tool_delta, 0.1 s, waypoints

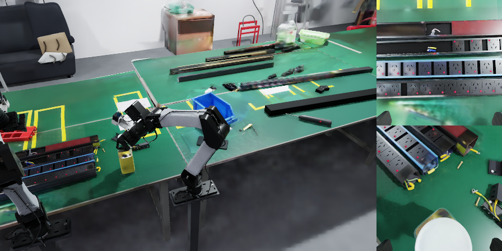R -279 753 910, -65 71 27, 38 0 93, 94. L -685 631 815, -16 88 45, 94 0 34, 95. Camera 938, 0 59 81, 100 -1 0

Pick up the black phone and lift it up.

R506500499500502500501 L500500500
